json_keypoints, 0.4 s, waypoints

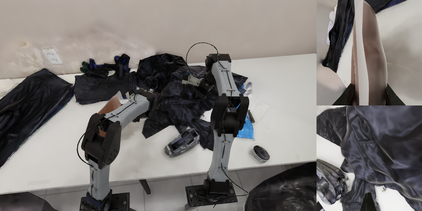R 420 -228 148, -1 37 -93, 78 -59 -24, 0. L 362 150 151, 34 76 -55, 17 -63 -76, 38. Camera -82 -14 837, 57 -3 -82, -9 -100 -3
{"right": {"points": [420.9, -271.7, 259.9, 412.3, -221.9, 150.6, 427.8, -233.6, 145.9]}, "left": {"points": [320.3, 58.5, 217.2, 366.6, 131.6, 129.1, 356.9, 167.9, 173.2]}}

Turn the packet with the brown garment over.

{"right": {"points": [400.8, -297.1, 293.5, 407.0, -248.3, 183.6, 421.3, -261.8, 180.2]}, "left": {"points": [323.0, 50.9, 198.7, 365.0, 140.6, 130.2, 361.4, 152.2, 146.1]}}
